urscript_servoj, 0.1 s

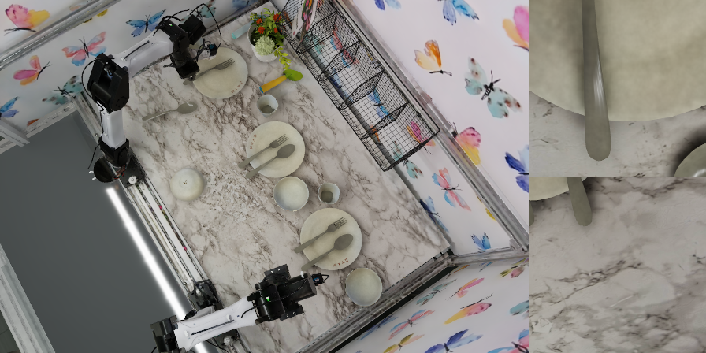R joints -14 72 68 -72 1 1, 236 -361 190, 25 -5 -97, -23 -97 0, 89. L joints 17 111 90 -67 2 22, 354 414 95, 3 -2 -100, -9 -100 1, 31. Camera 197 -303 1445, 13 20 -97, 84 -54 0
servoj([-0.2517, 1.2526, 1.1930, -1.2592, 0.0211, 0.0115]) # right
rq_move(11) # right
servoj([0.3031, 1.9434, 1.5681, -1.1633, 0.0424, 0.3912]) # left
rq_move(170) # left

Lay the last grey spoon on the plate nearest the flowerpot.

rq_move(9) # right
servoj([0.3054, 1.7652, 1.4044, -1.1728, 0.0267, 0.4748]) # left
rq_move(168) # left
